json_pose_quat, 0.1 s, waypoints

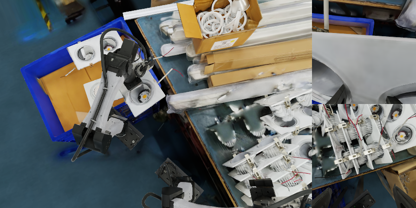R 172 -365 326, 39 -31 -87, -62 -79 0, 91. L 194 261 191, 14 -3 -99, -25 -97 -1, 47. Camera 53 4 1056, 15 13 -98, 67 -75 0
{"right": {"position": [0.172, -0.365, 0.326], "rotation": [0.084, 0.914, -0.315, 0.243], "gripper": 0.091}, "left": {"position": [0.194, 0.261, 0.191], "rotation": [0.004, 0.989, -0.125, 0.074], "gripper": 0.047}}

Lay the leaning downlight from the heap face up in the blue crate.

{"right": {"position": [0.173, -0.366, 0.325], "rotation": [0.083, 0.915, -0.316, 0.238], "gripper": 0.092}, "left": {"position": [0.210, 0.308, 0.211], "rotation": [-0.031, 0.981, -0.154, 0.118], "gripper": 0.003}}
